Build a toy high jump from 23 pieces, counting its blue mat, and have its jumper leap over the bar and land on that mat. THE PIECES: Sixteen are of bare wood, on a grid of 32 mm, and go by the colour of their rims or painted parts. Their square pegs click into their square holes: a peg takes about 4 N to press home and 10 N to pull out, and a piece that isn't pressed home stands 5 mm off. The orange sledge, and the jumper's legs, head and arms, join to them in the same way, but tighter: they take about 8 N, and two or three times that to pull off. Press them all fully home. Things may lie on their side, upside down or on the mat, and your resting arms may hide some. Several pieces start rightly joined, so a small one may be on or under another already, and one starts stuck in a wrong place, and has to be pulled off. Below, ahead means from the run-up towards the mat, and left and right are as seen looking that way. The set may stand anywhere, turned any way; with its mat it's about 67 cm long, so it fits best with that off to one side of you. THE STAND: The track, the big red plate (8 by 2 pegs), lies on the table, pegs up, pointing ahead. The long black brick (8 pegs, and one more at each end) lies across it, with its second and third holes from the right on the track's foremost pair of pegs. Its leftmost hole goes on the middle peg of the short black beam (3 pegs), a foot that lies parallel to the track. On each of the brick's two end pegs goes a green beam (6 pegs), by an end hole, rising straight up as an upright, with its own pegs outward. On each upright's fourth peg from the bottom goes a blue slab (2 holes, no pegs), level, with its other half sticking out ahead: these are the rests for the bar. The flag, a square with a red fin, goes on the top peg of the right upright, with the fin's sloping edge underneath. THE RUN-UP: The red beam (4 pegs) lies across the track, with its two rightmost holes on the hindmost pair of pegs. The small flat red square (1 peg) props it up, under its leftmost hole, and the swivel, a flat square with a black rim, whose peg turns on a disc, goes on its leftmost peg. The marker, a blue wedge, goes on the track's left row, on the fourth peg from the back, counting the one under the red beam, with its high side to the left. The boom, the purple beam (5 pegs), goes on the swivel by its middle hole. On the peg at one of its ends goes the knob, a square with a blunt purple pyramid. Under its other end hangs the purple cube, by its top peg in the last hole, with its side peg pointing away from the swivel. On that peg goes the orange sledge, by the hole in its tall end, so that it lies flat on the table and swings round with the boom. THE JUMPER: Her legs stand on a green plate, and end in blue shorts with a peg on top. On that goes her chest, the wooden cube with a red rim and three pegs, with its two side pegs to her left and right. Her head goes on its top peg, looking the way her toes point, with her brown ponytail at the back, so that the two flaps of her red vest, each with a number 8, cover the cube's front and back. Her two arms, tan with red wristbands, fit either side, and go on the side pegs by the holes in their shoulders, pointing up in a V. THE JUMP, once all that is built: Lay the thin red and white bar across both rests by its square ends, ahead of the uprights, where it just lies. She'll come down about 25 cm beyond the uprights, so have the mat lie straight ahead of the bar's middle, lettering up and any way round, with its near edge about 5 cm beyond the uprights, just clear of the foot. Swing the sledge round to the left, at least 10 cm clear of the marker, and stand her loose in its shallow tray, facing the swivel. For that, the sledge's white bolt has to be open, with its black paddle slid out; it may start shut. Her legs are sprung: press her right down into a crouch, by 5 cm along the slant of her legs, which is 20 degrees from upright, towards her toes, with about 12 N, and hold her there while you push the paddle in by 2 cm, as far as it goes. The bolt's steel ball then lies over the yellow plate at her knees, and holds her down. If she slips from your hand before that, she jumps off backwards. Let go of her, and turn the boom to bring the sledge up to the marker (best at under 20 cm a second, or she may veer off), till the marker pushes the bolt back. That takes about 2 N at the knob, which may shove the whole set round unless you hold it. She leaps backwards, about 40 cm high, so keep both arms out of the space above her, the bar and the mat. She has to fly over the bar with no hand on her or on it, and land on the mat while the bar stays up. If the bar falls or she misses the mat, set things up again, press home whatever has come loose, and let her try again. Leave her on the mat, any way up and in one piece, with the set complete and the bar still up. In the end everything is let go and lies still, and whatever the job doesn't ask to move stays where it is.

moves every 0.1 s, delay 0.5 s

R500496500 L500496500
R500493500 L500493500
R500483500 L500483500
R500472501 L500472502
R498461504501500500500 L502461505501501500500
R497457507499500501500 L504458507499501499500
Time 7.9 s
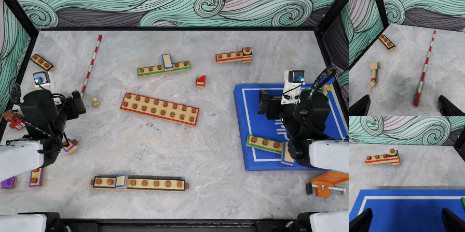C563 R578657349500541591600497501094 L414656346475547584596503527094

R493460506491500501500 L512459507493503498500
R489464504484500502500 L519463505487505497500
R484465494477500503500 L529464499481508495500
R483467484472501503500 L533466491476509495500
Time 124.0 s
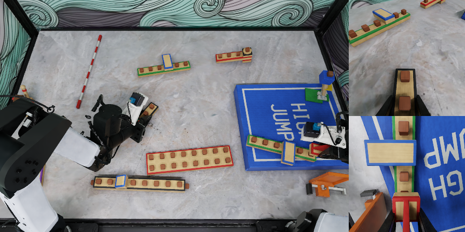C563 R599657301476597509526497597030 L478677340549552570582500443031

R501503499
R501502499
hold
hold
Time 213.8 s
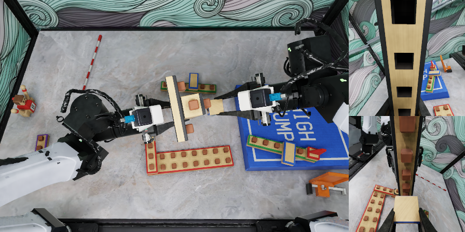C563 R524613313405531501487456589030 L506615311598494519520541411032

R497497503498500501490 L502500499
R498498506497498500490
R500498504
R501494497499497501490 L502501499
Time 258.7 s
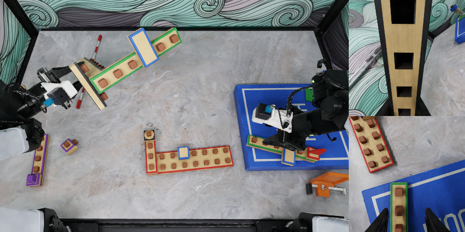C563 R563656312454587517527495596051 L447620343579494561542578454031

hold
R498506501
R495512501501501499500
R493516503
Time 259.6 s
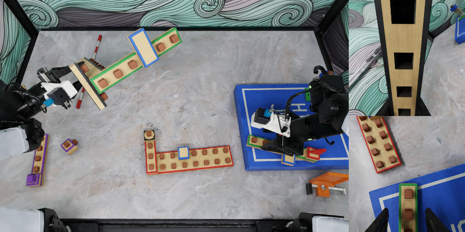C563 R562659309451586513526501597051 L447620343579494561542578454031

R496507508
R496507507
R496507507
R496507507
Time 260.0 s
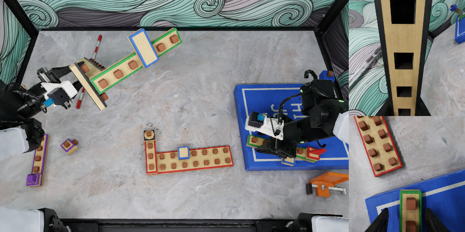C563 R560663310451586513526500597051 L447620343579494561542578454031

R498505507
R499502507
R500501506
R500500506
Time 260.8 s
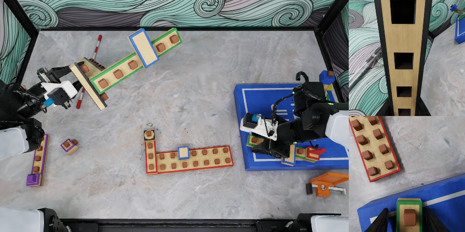C563 R558666311451586513526500597051 L447620343579494561542578454031

hold
hold
hold
hold
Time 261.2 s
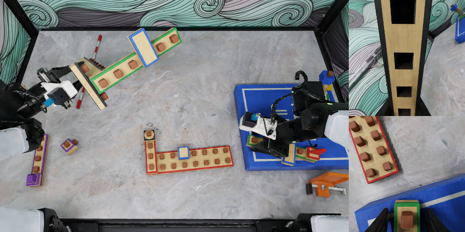C563 R557666312451586514527499596051 L447620343579494562542578454031

R500499500500499500467
R500499500500499500467
R500499500500500500480
R500499500500500500488
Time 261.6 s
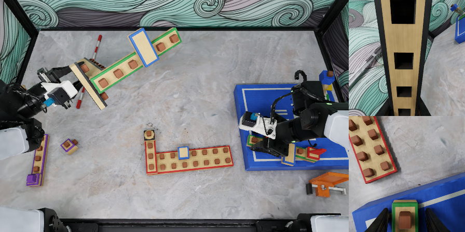C563 R557666312452587515527499596051 L447621343578494562542578454031

R500499500500500500488
R500499500500499500488
hold
hold
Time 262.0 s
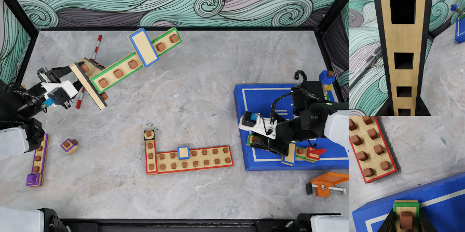C563 R557666312452587515527499596031 L447621343578494562542578454031

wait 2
R500495500 L501500501499501499490
R500491500 L502499501497501498490
R500482501 L505498503494502495490
R500474503 L508497504491503493490
R498470506505499500490 L509497506488504490490
R497470508508497499490 L512498507486505489490
R494477512512495498490 L512498507485505488490
R493484516515493498490 L512497506485504488490
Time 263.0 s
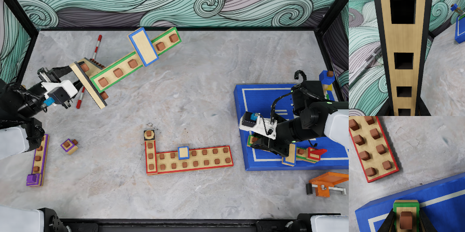C563 R557666311452587513527501596031 L447621343578494562542578453031

R492488521518492497490 L512496505485504488490
R492487526521492497490 L512495505486504489490
R490486529523491497490 L513495506486504489490
R490485530524491497490 L513496507485504489490
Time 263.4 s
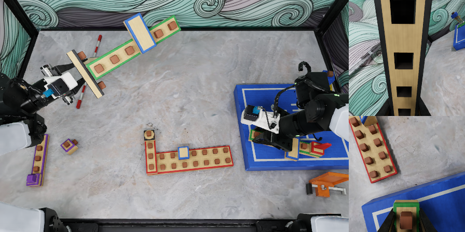C563 R557659313452587515526498597031 L449620345580494559546569444031

R489484530524492497490 L513497506485505489490
R488483529524492497490 L512497506485505489490
R487482528524492498490 L513496506485504489490
R487481528525492498490 L514495505485504489490
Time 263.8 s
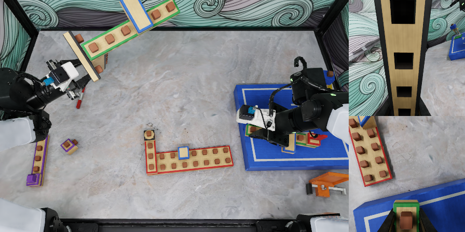C563 R554657317453586520517487598031 L453620347582494557550555434031

R487480527525493498490 L514494505486504489490
R486478526525493498490 L514494505486505490490
R485475526526493499490 L513495505486504490490
R485473526526493499490 L514494505487505490490
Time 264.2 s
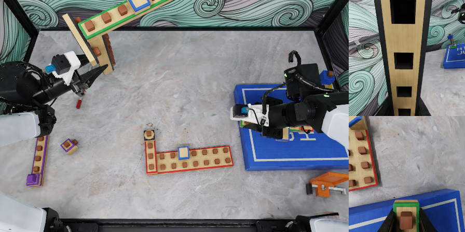C563 R550655323453583530508470595031 L456620350584494554552539424031

R484471525526493499490 L514494504487505490490
R483469525527493499490 L514494504487505491490
R483467523527494500490 L514492504488504491490
R483466522527494500490 L515491503489504491490
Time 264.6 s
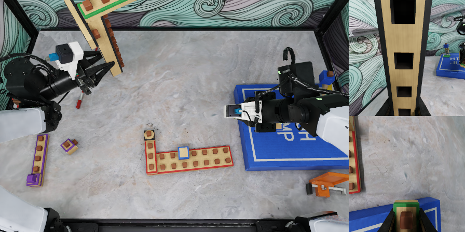C563 R545652328451578539499455589031 L461620352586494551551521417031

R483466521528495501490 L516492504489504491490
R482466521528495501490 L515493503488504491490
R481469520528495502490 L515492503489505492490
R481470521529495502490 L515490503489505492490
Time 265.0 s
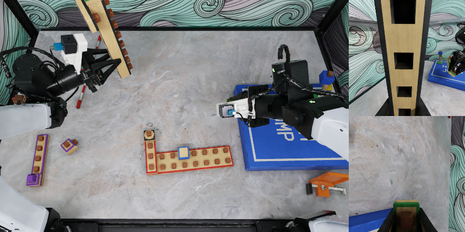C563 R540648333449571548491440579031 L465620353587494548548503413031

R480474520529495503490 L516491503490505492490
R480477518529496503490 L516492502489505492490
R480479516529496503490 L516493502489505492490
R481476514529496504490 L516491502490504492490
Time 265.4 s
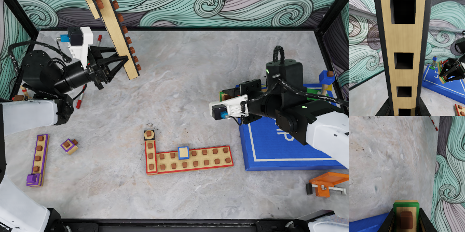C563 R534644337445562556485427567031 L469620355589493546544484412031

R481472512530497505490 L516490502490504492490
R482468510530497505490 L516490501490504492490
R482467506530497506490 L516490501491505493490
R484465504530498507490 L516490502491505493490
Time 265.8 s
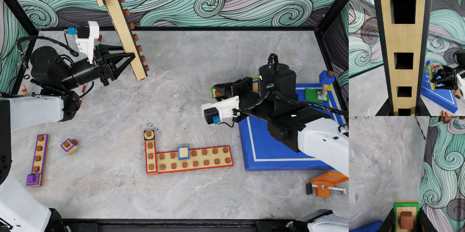C563 R528642339441551562481416551031 L474620356590493542538467414031

R486464500531498507490 L517490501491505493490
R486463497531498508490 L517489500491505493490
R488460494531499509490 L517489500491505493490
R490458492531499510490 L517489500491505493490
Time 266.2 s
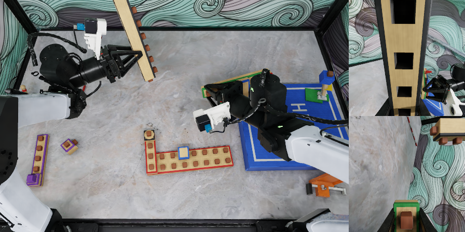C563 R522642340436539566479408534031 L479620357592493540531450419031

R492456488531500510490 L517489500491504493490
R495454486530500511490 L517489499491504493490
R497453483529500511490 L517489499492504493490
R500453482528501512490 L517488499492505493490
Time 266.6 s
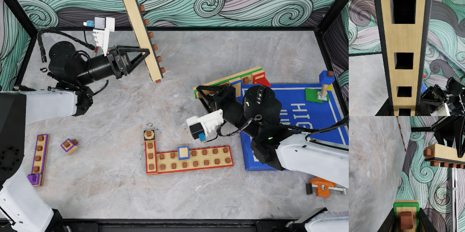C563 R517641338431525568480403515031 L484620358593493536523436427031

R502457485525501511490 L517488499492505493490
R504462487521502510490 L517487499493505493490
R506466493517503509490 L517487498493505493490
R507470495514503508490 L518487498493505493490
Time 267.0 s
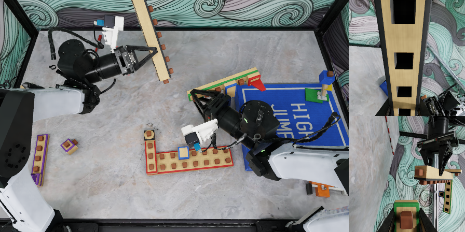C563 R512637333428509568484401496031 L489621358594493533516423438031

R507475497511503507490 L517487497493505493490
R507478497509503506490 L516486497495504494490
R507480498508503505490 L512485497498503495490
R506482498507503505490 L510485497500502495490
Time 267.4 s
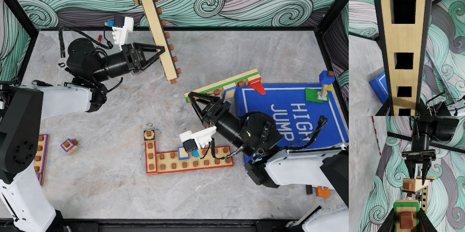C563 R511632329426495567489402481031 L494621358595492530508413452031

R505482498507502505490 L510485498501502495490
R504483498506501505490 L510486498501503495490
R502486498505501504490 L509485497504502496490
R502491499503500502490 L508484496505502496490
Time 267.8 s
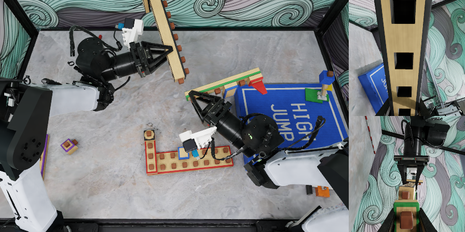C563 R511630329426491567491403477031 L499622358596492527502406466031

R501495499 L507483496506502496490
R500498499 L506483497507501497490
L504484497509501497490
L502484497511500498490
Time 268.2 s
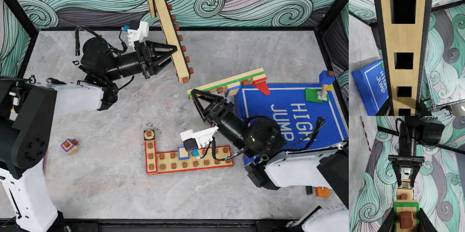C563 R512627329428486568493404473031 L502622358596492526498403476031

L502484497511500498490
L502484497512500498490
L502484497512500498490
R500502500 L502484497511500498490
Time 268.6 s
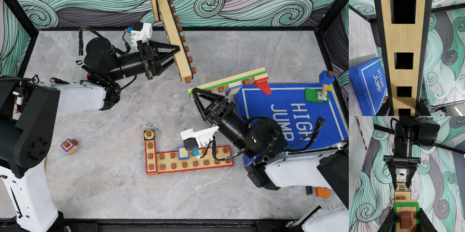C563 R512626329428484568494404471031 L504622358596491525496402482031

R500503500 L501486497510500499490
R500503500 L500490498508500499490
R500503501 L499494499505500500490
R500502501 L499496499
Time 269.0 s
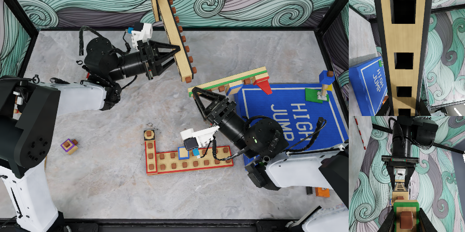C563 R512625328429483568495405470031 L504622358596491525496402482031

L499498500
hold
hold
hold
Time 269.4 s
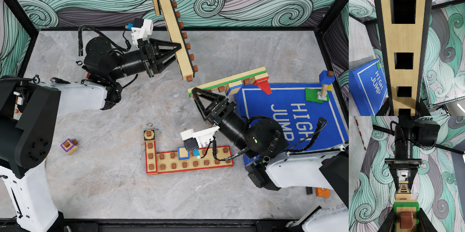C563 R512625328428483567495405471031 L504619357596488524494403474031

R498500505
R497500508499501501490
R496499509
R496499512
